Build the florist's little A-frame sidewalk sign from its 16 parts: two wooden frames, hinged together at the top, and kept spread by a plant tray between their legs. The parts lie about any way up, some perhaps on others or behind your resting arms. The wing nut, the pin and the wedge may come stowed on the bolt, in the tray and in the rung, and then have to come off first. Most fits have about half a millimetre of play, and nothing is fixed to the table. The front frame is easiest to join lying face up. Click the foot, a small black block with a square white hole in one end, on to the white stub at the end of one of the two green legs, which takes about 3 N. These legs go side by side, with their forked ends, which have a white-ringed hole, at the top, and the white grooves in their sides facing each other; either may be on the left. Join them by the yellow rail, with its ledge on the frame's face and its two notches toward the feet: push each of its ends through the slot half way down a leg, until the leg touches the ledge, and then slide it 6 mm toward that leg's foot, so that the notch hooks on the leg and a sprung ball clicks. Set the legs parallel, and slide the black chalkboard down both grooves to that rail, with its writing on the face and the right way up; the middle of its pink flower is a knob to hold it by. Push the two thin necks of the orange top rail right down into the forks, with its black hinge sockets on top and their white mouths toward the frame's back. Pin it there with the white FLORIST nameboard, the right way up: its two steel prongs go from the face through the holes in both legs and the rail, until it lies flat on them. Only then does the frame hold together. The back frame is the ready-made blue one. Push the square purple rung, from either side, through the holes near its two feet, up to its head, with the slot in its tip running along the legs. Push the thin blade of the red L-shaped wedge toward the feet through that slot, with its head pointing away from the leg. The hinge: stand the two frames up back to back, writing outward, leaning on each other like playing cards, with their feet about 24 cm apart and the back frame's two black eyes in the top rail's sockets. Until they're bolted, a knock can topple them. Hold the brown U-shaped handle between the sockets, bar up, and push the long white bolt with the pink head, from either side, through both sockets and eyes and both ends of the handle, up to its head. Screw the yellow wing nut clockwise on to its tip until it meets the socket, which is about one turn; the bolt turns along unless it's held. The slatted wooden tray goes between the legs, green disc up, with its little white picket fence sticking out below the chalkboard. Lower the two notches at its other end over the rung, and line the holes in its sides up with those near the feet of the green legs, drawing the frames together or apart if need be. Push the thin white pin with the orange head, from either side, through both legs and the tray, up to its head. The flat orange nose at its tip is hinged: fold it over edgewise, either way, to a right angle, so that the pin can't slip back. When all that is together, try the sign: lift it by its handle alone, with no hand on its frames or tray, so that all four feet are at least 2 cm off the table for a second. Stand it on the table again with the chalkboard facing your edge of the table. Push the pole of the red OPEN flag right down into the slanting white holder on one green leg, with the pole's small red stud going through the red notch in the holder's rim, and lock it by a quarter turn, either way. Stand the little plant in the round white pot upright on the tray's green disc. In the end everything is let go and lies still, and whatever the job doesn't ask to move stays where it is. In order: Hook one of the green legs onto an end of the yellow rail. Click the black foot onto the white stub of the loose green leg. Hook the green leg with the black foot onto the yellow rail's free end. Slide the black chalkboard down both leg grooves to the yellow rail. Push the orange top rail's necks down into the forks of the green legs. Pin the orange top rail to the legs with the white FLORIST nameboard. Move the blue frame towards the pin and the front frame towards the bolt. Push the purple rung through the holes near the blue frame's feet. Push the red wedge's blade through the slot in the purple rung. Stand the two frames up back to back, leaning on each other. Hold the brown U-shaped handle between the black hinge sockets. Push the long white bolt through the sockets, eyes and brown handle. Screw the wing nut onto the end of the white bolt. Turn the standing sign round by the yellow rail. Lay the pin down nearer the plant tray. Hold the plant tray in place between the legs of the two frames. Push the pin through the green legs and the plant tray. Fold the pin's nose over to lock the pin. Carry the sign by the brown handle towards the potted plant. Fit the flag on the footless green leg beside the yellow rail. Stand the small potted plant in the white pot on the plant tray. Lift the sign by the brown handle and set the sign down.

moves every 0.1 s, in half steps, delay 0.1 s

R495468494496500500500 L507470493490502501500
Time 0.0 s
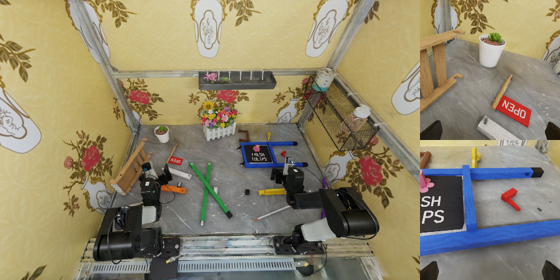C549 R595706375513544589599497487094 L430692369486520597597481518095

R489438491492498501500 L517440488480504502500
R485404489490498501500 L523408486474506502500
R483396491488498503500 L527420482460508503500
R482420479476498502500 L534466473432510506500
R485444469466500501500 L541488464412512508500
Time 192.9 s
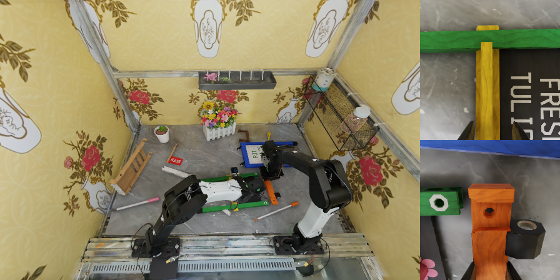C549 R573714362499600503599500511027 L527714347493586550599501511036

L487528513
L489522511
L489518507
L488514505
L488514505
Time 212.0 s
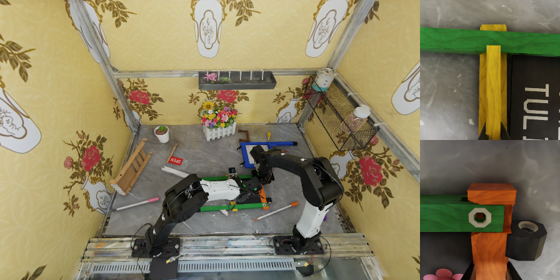C549 R563719358502600499600498507028 L524718348492587549599503512010

R485498511507494509490
R485498511507494509490
R485498511507494509490
R485498511507494509490
R487498511507494507490
R487498511507494507490
R487498511507494507490
R487498511507494507490
R487498511507494507490
R487498511507494507490
R487498511507494507490
R481498510505492512490
R472498506501490514490
R472498506497490510490
R472500506492488505490
R474500506496492502490
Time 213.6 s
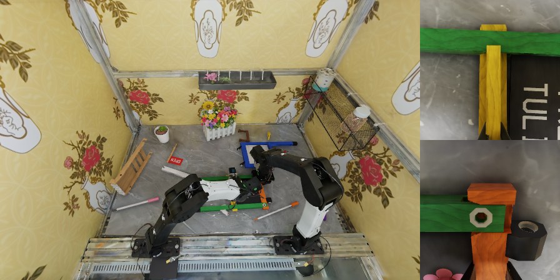C549 R563719358502600498600498507028 L524718348492587549599503511010

R474498506502496500490
R476496506512500503490
R478494506518504504490
R478496506519506508490
R480496506517508513490
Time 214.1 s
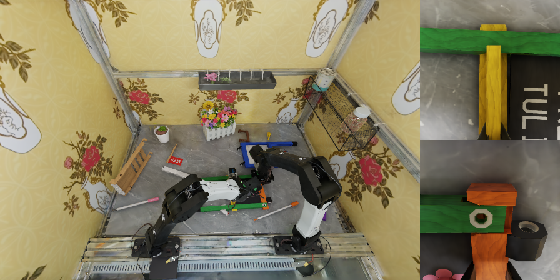C549 R563719358504600498600497507027 L524718348492587549599503511010

R480496506505506516490
R478498506496504518490
R478500506490500519490
R476500506488496519490
R474500506493492515490
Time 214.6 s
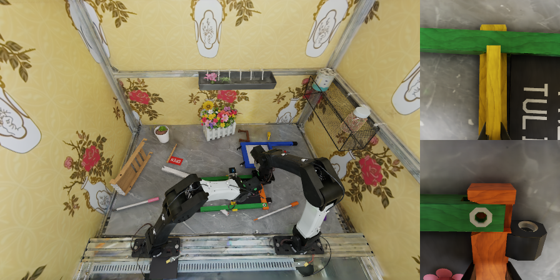C549 R563719358501600499600500507027 L524718348492587549599503511010

R472498506503488510490
R472496506510490505490
R472494506516488503490
R482496506512494499490
R494500505504500500490
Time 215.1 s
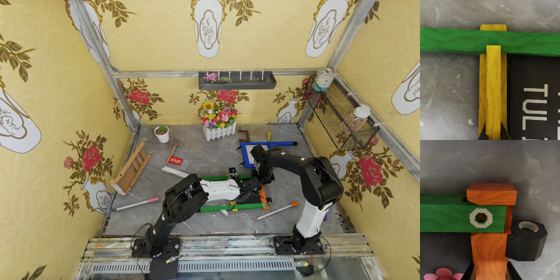C549 R563719358501600498600499508028 L524718348492587549599503511010

R494500505
R494500505
R492500505
R492500505
R494500505
R492500505
R492500505
R492498505
R494498505
R492500505
R492500505
R492500505
R494500505
R493500507
R491500511502496502490
R491500513
R489500517502494504490
R490502519503492506490
R488502521503492506490
R488502521503492506490
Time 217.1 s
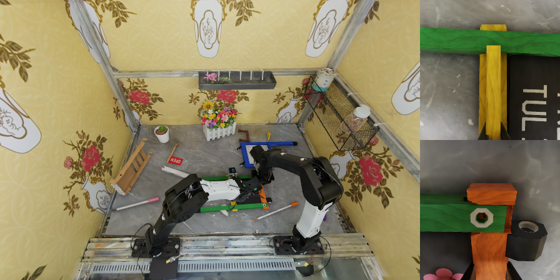C549 R563719358502600498600498509028 L525718348492587549599502511010

R488502521503492506490
R488502519505494506490
R488502519505494506490
R488502519505494506490
R488502519505494506490
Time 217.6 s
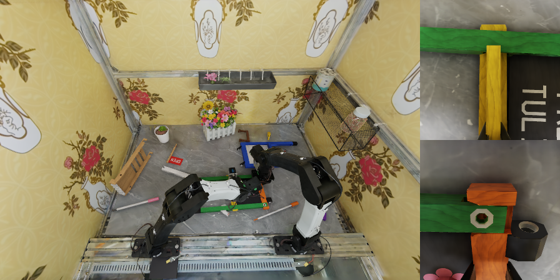C549 R563719358502600497600498509028 L525718348493587549599502512010

R488502519505494508490
R488502519507494507490
R488502519506494505490
R488502519506494505490
R487502517506494505490
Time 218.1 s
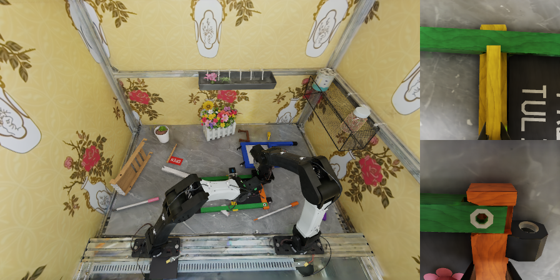C549 R563719358502600496600499510028 L525718348493587549599502512010

R487502517506494505490
R487502517506494505490
R491502513504496504490
R495500508502498502490
R498500504500500500490
hold
hold
hold
R498500504
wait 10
R498500504502500502522
R498500504502500502522
R498500504502500502520
R511498507505500494500 L494500499
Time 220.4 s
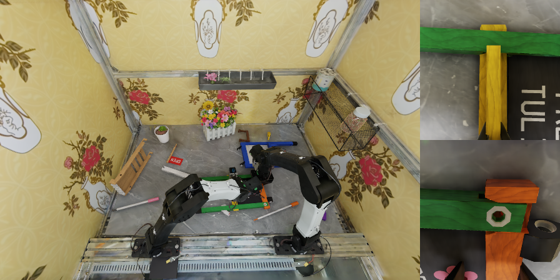C549 R561720358498600494599502510048 L526718349494587549599500512010

R511498507505500494500 L494500499
R511498507505500494500 L494500499
R511480509505500494500 L494500499
R511464509505500494500 L494500499
R509438509505500494500 L494502499
R509414509506500495500 L492502497
R507406511508502495500 L490502497
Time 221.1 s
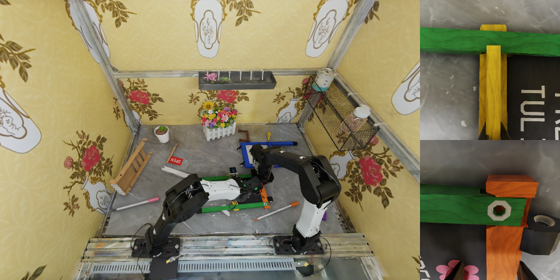C549 R561717358499600493599502511049 L527718349495587549599499512010

R515410511510502495500 L484502495497500508491
R523436506507504491500 L484502495497500506491
R524460504505504490500 L486502495499500506491
R525472506507504489500 L486502495499500506491
R523476512509504491500 L486502495499500506491
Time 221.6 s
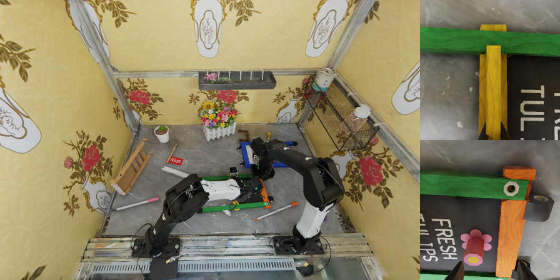C549 R559707357497600492599504511049 L527718349495587549599499512010

R521476516511504491500 L486502495499500506491
R520476518511504491500 L486502495499500506491
R519478516511504493500 L486502495499500506491
R517482515511504493500 L486502495499500506491
R515490509507502493500 L486502495499500506491
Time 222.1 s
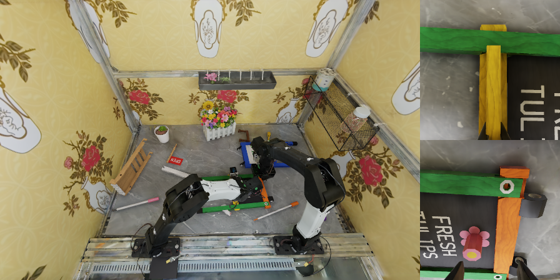C549 R560705358498600494599503512049 L527718349495587549599499512010

R508498505 L488502495499500506491
R504504502 L488502495
R502504502 L490502497
R500504500 L490502497
R498504500 L490502497
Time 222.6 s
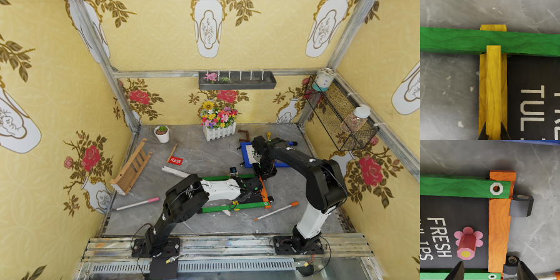C549 R562704359501600497599499511049 L527718349495587549599499512010

R498504500 L492502497
R498504500 L492502497
L492500497
L492500497
L494500499
L496500498
hold
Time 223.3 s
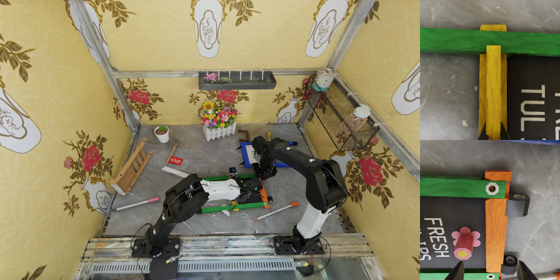C549 R562704359501600497599499511049 L526718349494587549599500512010

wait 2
L500500500500502500522
L500500500500502500522
L502500500500500500518
L518494504499500492500
L520494504499500490500
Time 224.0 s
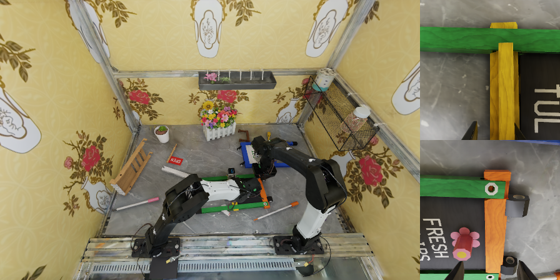C549 R562704359501600497599499511049 L523718348490587549599505512031

L520494504499500490500
L521476492499500492500
L520456480499500492500
L518444472499500492500
L513440467499500494500
L508456475
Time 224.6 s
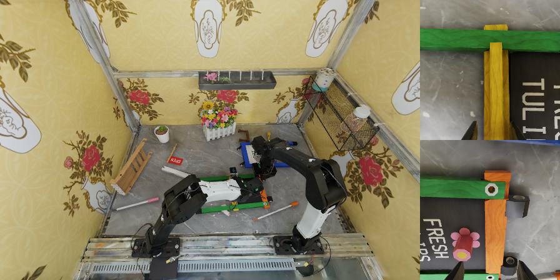C549 R562704359501600497599499511049 L525714346492587549599503511031

L503474486
L499492494
L500496496
L504494498
L504494500
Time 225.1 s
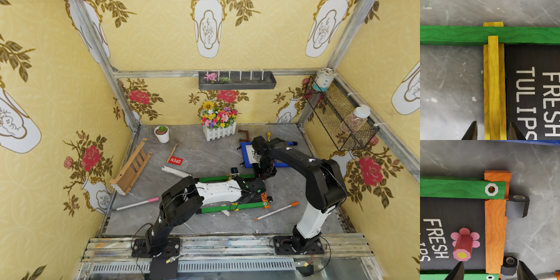C549 R562704359501600497599499511049 L525710344492587549599503511031

L506494499
L506494499
L504496500
hold
hold
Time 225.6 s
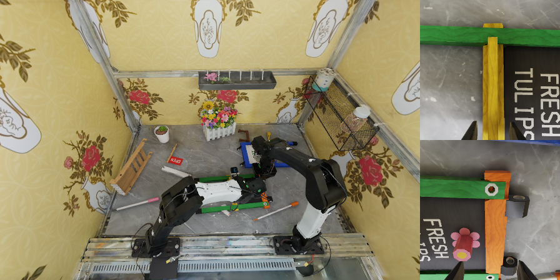C549 R562704359501600497599499511049 L526709344493587549599502512031

hold
L462490503484520503500
L425482511469540509500
L382482508457568510500
L366488506451586508500
R461504491523496492500 L372516479456606500500
R422508483547492486500 L388536460461620489500
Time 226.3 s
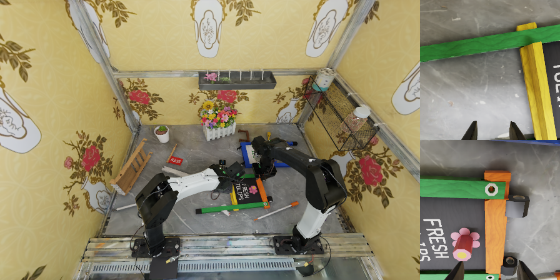C549 R561704359501600497599499511049 L507703347502595532599502487031

R393504467569492486500 L413548443474620478506
R385484474584498495500 L437542445485616467506
R390476481598508514500 L457532444506616455506
R390478479603514527500 L463526441519616444500
R399492469596518542487 L472520436537614439505
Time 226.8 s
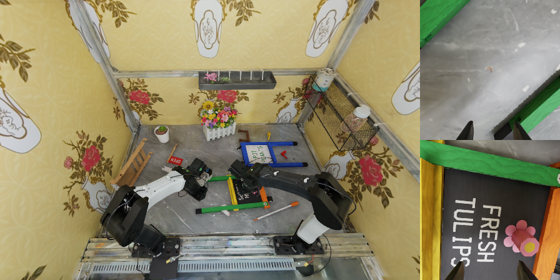C549 R540709346506594533596486522049 L484709337527596508574485434038

R407498468589518552487 L482514437551610435500
R440484497564520549493 L497508442561600436505
R458468520544520542500 L503502448567590438500
R465458531527516534500 L513494467552566453500
R476464526520512524500 L521490484537544469500
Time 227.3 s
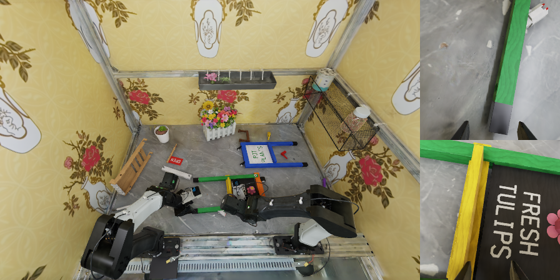C549 R529714337494577564598493517036 L476714325560580507526489404045

R484470521516508517500 L524488496522528478500
R487472517515506515500 L516494497511516485500
R491478515511504511500 L511500493505510488500
R497484508509504507500 L509502491501508490500
R504492504 L505504494499504492500
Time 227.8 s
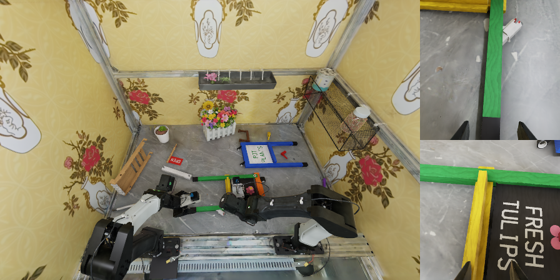C549 R526710340489571570599502513036 L478712325568573508511501401045

R508502497 L504504496
R510506497 L502504498
R510506495497498494500
R508506497
R504504496
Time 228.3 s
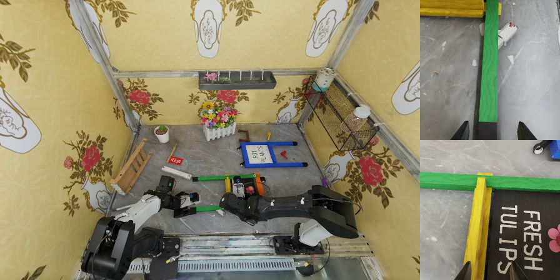C549 R526709341490569571599502512036 L479712324571570507509501400045

R504504496
R502504496
hold
hold
hold
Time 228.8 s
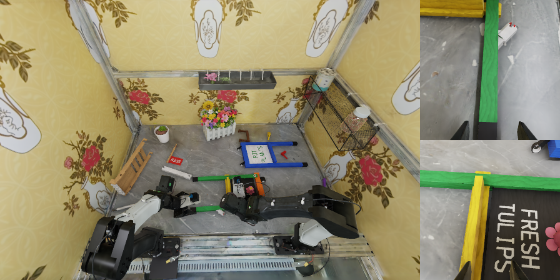C549 R527709341491570571599501512036 L479712324571570507509501400045

hold
R490500501498504500500 L488502501
R482500500498508500500 L480502502500502502500
R476500502498510500500 L474502500
R472500502500510500500 L478498498500508500500
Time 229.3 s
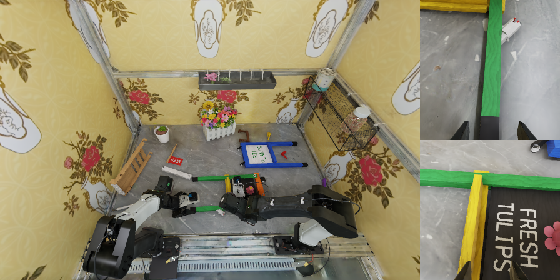C549 R526709340492571570599500511036 L477713325570571507511499401045

R478500502500512500500 L482492502502510500500
R482500502502512498500 L486488503504510498500
R482500504502512498500 L486486505506510497500
R484500503504512498500 L488486505506508497500
R490500503504510500500 L494488503504508498500
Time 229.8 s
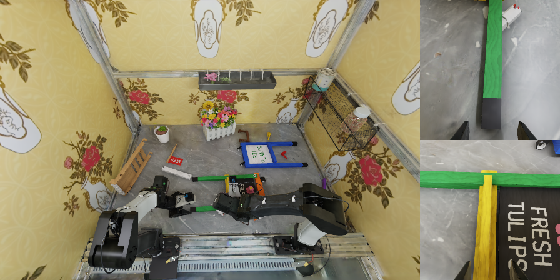C549 R522709340496572570600500507036 L472714325570572506510499400045

R494500503504506500500 L500486502504506498500
R496500502504506500500 L502486504502506498500
R494500505 L502486504
R494500505 L503486506
R492498505 L502490504
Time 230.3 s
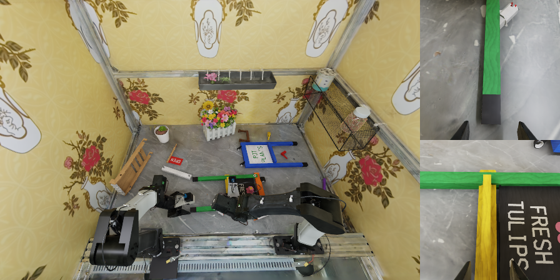C549 R522710340498572570600499504036 L472714325570572505507500400045

R494498503 L502494500
R496498502
hold
hold
hold
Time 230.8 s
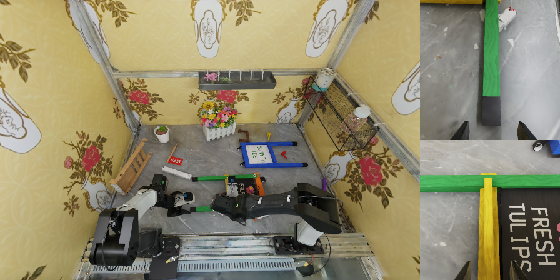C549 R521709341499570571600499503036 L472713325570571504506500400045

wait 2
R499512510 L512514503
R498520518498498500500 L524526504
R496520518 L524526504
R496522522 L522530500
R496524520 L518526502
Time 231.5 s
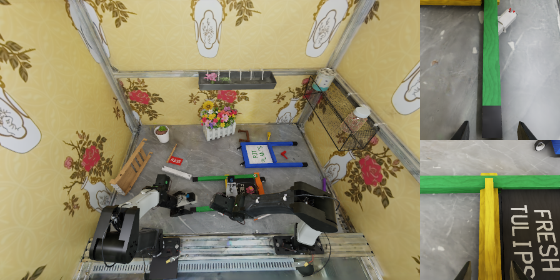C549 R521711343499570571600499502036 L475714325571571503505500400045

R496528520 L516526501502496500500
R497530516496496500500 L514526499
R499524510496494500500 L510520499
R501524506494494503500 L510520499
R501524506494494503500 L512522499
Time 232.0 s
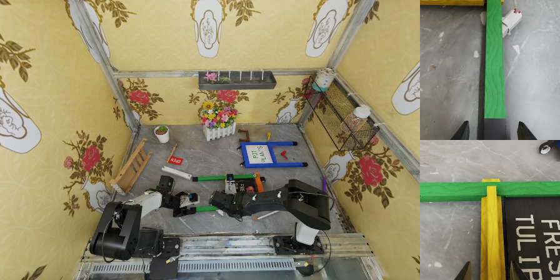C549 R520714347499569572600499502036 L477717326571570505506501400045

R503526508494496501500 L512526497
R501528508494496501500 L512526497
R502524502494496501500 L508520497
R500520500494496501500 L502516498
R502516496494494501500 L500514498
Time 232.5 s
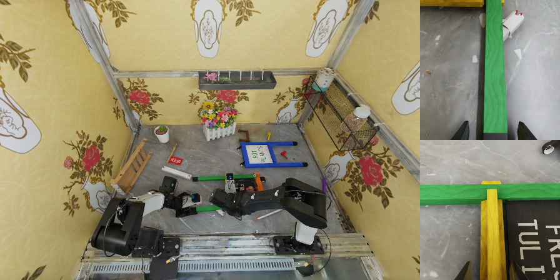C549 R520715349499569572600499502036 L480719326572569505506500400045

R502516496494496501500 L497514494
R504516496494496501500 L497516492
R504516496494496501500 L497516492
R504514496494496501500 L495512494
R502510498 L496508500
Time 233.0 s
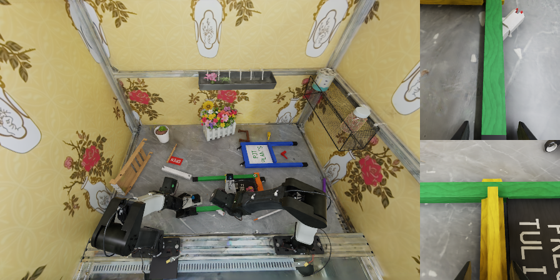C549 R520717348498570572600499503036 L480720326572570505507500400045

R498504498 L498504502
hold
hold
hold
R502498500500500500464 L500500498500500500460
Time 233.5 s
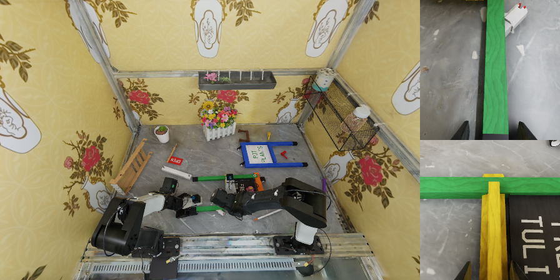C549 R520718348497571570600500504036 L480721326570571506507501400045

R502498500500500500464 L500500498500500500460
R502498500500500500486 L500500498500500500475
R500498500500500500491 L500500500500500500481
R500498500500500500491 L500500500500500500481
R500498500500500500491 L500500500500500500481
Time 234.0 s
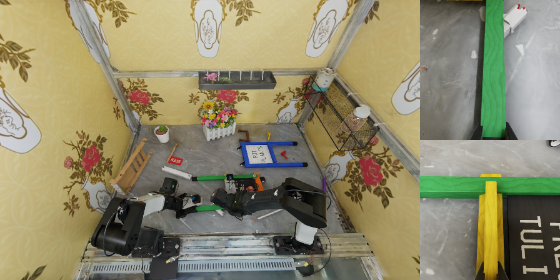C549 R520718348497571570600500504010 L480721326570571506507501400020

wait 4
R509518491494498495491 L500500500500504500490
R520536480487498489491 L500500502500506500490
R520538476487496487491 L499498516
R520540474485494487491 L498496528504504500490
R520540474485494487491 L498496524506504499490
R520540476485496487491 L498496522508502501490
R496528478488496499491 L512490523512504497490
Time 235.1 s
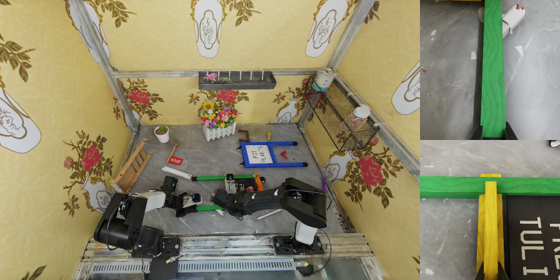C549 R520718348497571570600499505010 L480721326571571502505498400020

R472518482489496511491 L526482524513506491490
R475518484489496511491 L524482524513506493490
R475518484489496511491 L522484524513506493490
R499526484488498501491 L514492517508502497490
R521534486489500489491 L505500512502500500490
R512518495496502496491 L505500512
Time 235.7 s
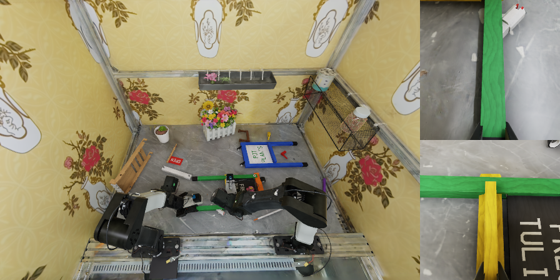C549 R521718348498571570600499505010 L480721327571571503505499400020

R500500502500502502491 L505500512
R498500500 L505500512
L505500512
L505500512
R496502498 L505500512
R496502498 L505500512
L505500512
L505500512
L505500512
L505500512
L505500512
L505500512
L505498512
L505498512
R507518489494500497491 L503500506
R518536480487498491491 L500500502
R520542472483496489491 L498496526506496501490
R521548464481494486491 L496492549512490503490
R521546466481494486491 L496492549510490503490
R523546468481496488491 L498492546510492501490
R521546468481496488491 L498492544510492501490
R521546468481496488491 L498492544512492503490
R496532474486496501491 L511486537512496497490
R470518481489496513491 L527482530511502491490
R472520480487496513491 L525482532511500491490
R474522480487496511491 L523482532511500493490
R474520478487496511491 L523482532511500493490
R472522478487496511491 L521482532511500493490
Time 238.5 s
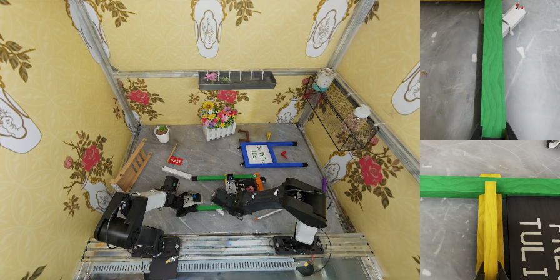C549 R521718348498571570600498505010 L481721327571571502505499400020

R496528482488498501491 L514492521506500495490
R521534484489500491491 L509500509500500500490
R509516493496500496491 L509500509
R498498502502502502491 L509500509
L509500509
L509500509
L509500509
L509500509
L509500509
L509500509
L509500509
L509500509
L509500509
L509500509
L509500509
L509500509
L509500509
R496498502 L505500506
R494494505502502504491 L502500502
R497504490496498500491 L497492532514490503490
R498516478490494497491 L491482563529482506490
R498516478490494497491 L493482561525482506490
R498514478490494497491 L495482559519482506490
R498514480492494497491 L497484558508486503490
